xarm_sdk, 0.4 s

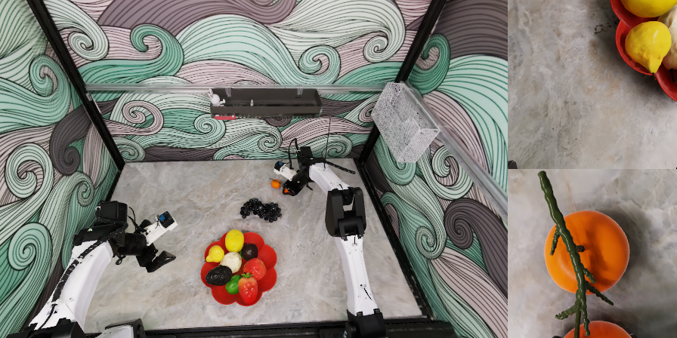R 563 -180 15, 28 33 -90, 76 -65 -1, 38. L 247 248 152, 35 -50 -79, -83 -55 -1, 94. Camera -124 9 886, 68 -4 -73, -4 -100 2
right.set_servo_cartesian([563.3, -180.2, 15.4, -179.4, -25.8, 49.0])
right.set_gripper_position(348)
left.set_servo_cartesian([247.0, 247.5, 152.2, -179.0, -37.8, -56.9])
left.set_gripper_position(848)

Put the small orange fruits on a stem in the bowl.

right.set_servo_cartesian([545.6, -172.2, 78.2, -180.0, -25.6, 48.7])
right.set_gripper_position(0)
left.set_servo_cartesian([247.0, 247.5, 152.2, -179.2, -37.9, -56.9])
left.set_gripper_position(847)
